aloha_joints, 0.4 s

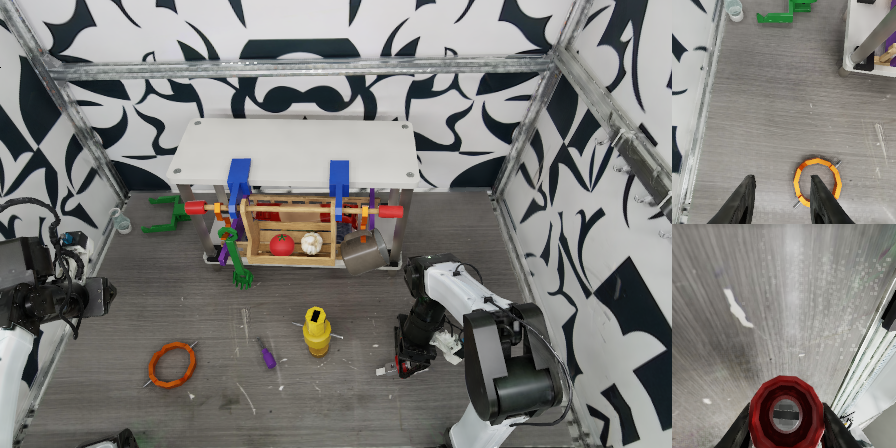R joints 9 95 59 -73 -18 101, 190 -218 66, -36 25 -90, -93 3 38, 46. L joints 16 60 65 -58 7 10, 269 364 227, 58 5 -82, 9 -100 0, 40. Camera -110 -83 889, 63 0 -77, -1 -100 -1
[0.280, 1.054, 1.130, -1.019, 0.128, 0.177, 0.43, 0.165, 1.661, 1.034, -1.274, -0.311, 1.767, 0.50]

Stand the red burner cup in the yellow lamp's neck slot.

[0.280, 1.054, 1.130, -1.019, 0.128, 0.177, 0.43, 0.224, 1.493, 1.019, -1.302, -0.270, 1.594, 0.01]
